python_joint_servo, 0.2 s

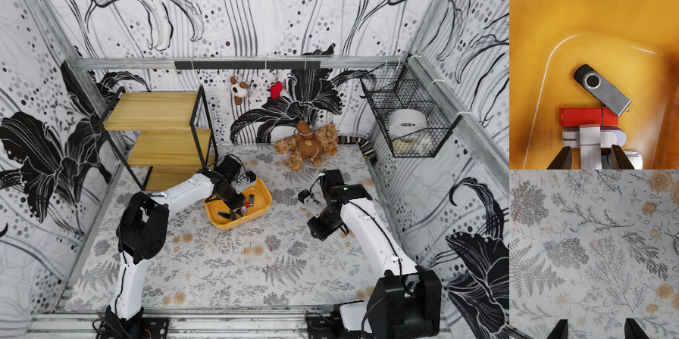R joints 8 79 65 -67 -5 -29, 254 -254 132, 15 12 -98, 61 -80 -1, 44. L joints -31 126 99 -40 10 17, 418 7 41, 23 -31 -92, -79 -62 1, 33. Camera -111 -72 883, 63 2 -78, 0 -100 -3
right.servo_j([0.134, 1.383, 1.140, -1.163, -0.094, -0.514])
right.gripper.move(0.044)
left.servo_j([-0.547, 2.202, 1.732, -0.705, 0.166, 0.290])
left.gripper.move(0.033)

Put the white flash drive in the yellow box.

left.servo_j([-0.558, 2.227, 1.712, -0.687, 0.141, 0.269])
left.gripper.move(0.034)
